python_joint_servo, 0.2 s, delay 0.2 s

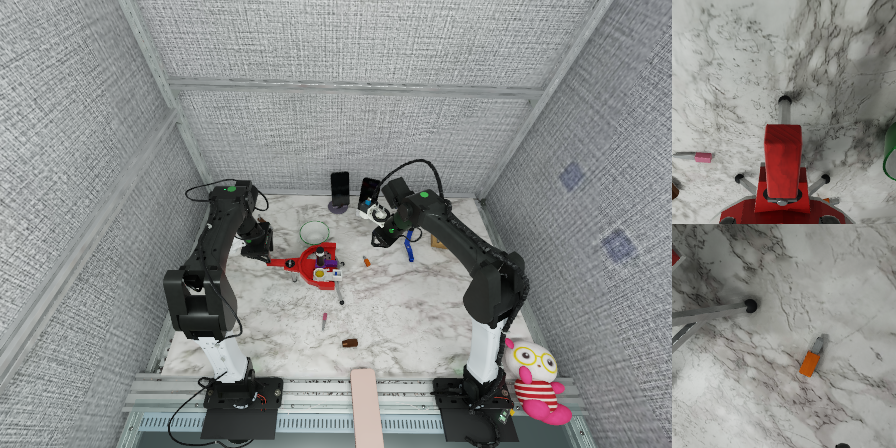R joints 27 116 109 -65 -14 -19, 395 -65 164, 17 34 -93, 74 -66 -11, 26. L joints 1 104 98 -84 15 -88, 332 263 180, 0 -25 -97, 100 -3 1, 37. Camera -100 82 882, 62 -2 -79, 0 -100 2
right.servo_j([0.463, 2.025, 1.898, -1.127, -0.242, -0.327])
right.gripper.move(0.026)
left.servo_j([0.010, 1.815, 1.708, -1.471, 0.258, -1.532])
left.gripper.move(0.037)

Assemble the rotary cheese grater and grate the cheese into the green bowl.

right.servo_j([0.339, 2.131, 2.029, -1.329, -0.112, -0.120])
